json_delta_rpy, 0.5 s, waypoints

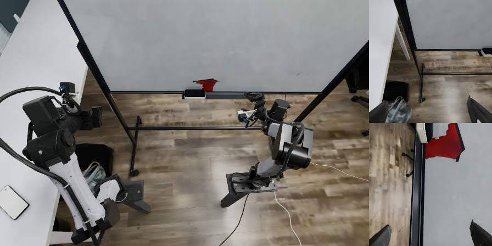R 374 -321 65, 82 51 -26, 31 -1 95, 91. L 207 329 330, 82 -6 -57, -7 -100 0, 91. Camera -183 23 896, 49 -3 -87, -7 -100 0

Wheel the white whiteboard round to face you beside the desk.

{"done": true}
